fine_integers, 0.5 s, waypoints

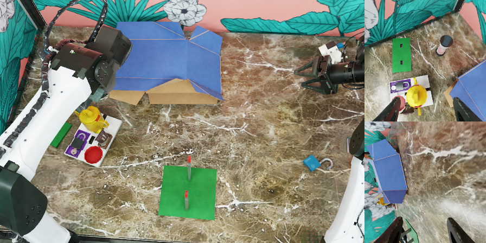R 518 -302 78, 22 76 -61, -17 -59 -79, 56. L 373 294 223, 34 55 -76, 88 -48 5, 71. Camera -3 3 873, 41 5 -91, 6 -100 -2
51783,-30152,7849,-22134,3092,-1504,5582,37335,29379,22287,-22952,-13913,-8842,7144

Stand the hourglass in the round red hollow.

51776,-30140,7866,-22120,3111,-1487,5596,49889,35225,20591,-25515,-10806,-10563,7177
